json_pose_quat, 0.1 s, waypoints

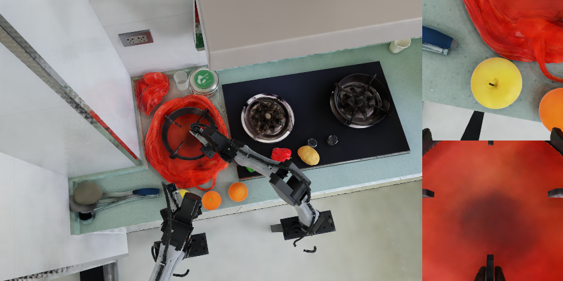R 406 104 44, 44 44 -78, 70 -71 0, 8. L 151 226 139, 44 9 -89, 19 -98 0, 93. Camera 32 111 1350, 28 -3 -96, -17 -99 -2
{"right": {"position": [0.406, 0.104, 0.044], "rotation": [0.127, -0.873, -0.359, -0.303], "gripper": 0.008}, "left": {"position": [0.151, 0.226, 0.139], "rotation": [0.023, -0.969, -0.092, -0.229], "gripper": 0.093}}

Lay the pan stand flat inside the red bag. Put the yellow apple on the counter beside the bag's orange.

{"right": {"position": [0.407, 0.106, 0.034], "rotation": [0.129, -0.873, -0.360, -0.303], "gripper": 0.034}, "left": {"position": [0.153, 0.226, 0.142], "rotation": [0.025, -0.970, -0.087, -0.227]}}
